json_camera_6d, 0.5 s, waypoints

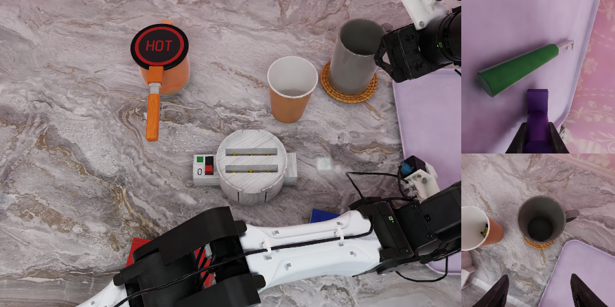R 248 -149 675, -20 -8 98, 91 -38 16, 64. L 360 112 703, 77 5 63, 56 -51 -65, 21. Camera 723, -2 -45 -89
{"right": {"position": [0.248, -0.149, 0.675], "rotation": [-0.359, -0.921, -0.149, 0.911, -0.381, 0.156], "gripper": 0.064}, "left": {"position": [0.360, 0.112, 0.703], "rotation": [-0.291, -0.856, 0.427, 0.565, -0.514, -0.646], "gripper": 0.021}}

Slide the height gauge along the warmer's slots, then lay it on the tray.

{"right": {"position": [0.247, -0.149, 0.674], "rotation": [-0.360, -0.921, -0.150, 0.911, -0.382, 0.157], "gripper": 0.064}, "left": {"position": [0.358, 0.111, 0.701], "rotation": [-0.292, -0.855, 0.428, 0.564, -0.515, -0.645], "gripper": 0.042}}
